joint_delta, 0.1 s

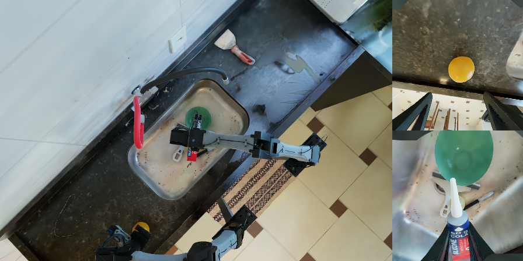R joints 38 149 132 -69 1 93, 406 84 158, 6 2 -100, -81 -58 -6, 30. L joints 47 119 108 -77 -1 37, 277 530 284, 1 4 -100, 18 -98 -3, 91. Camera 350 117 1409, 6 -6 -100, -71 -71 0

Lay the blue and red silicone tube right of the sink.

R500471501504496500494 L500500496503501499501
